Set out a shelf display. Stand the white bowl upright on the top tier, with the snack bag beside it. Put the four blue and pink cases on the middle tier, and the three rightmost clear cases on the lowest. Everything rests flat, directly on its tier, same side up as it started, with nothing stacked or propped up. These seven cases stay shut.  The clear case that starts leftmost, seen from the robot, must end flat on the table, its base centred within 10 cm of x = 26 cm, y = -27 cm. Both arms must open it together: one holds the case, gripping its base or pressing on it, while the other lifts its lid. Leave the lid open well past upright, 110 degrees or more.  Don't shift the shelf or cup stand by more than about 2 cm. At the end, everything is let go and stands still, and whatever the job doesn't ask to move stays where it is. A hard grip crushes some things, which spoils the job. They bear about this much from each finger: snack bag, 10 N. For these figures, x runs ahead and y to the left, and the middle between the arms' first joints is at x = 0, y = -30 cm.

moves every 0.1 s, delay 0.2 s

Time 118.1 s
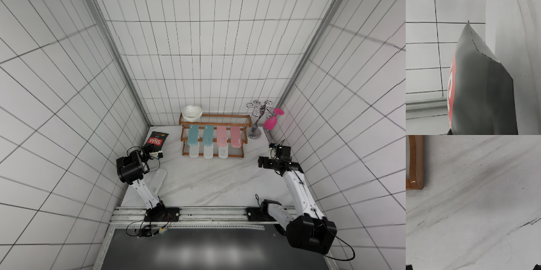C549 R607685354505583556599501490091 L409698392518517597501598483027

L514460461507499502500
L510473471505500501500
L516472467503499500500
L523468461502498500500
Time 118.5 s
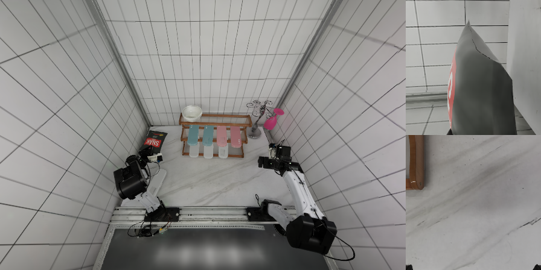C549 R607685354505583556599501490091 L413685380516510598499600490027

L535461455502497500500
L539457459502497500500
L543465467499496497500
L547476473495495495500
